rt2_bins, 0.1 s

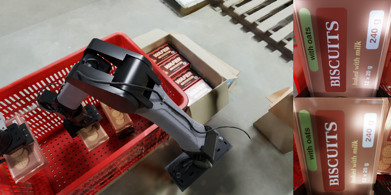R 354 29 225, 16 0 -99, 2 -100 1, 77. L 356 228 327, 10 1 -99, 3 -100 -1, 76. Camera -6 2 911, 40 -30 -87, -60 -80 0

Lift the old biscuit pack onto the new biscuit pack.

0 128 134 119 128 128 129 56 128 128 128 128 128 128 56
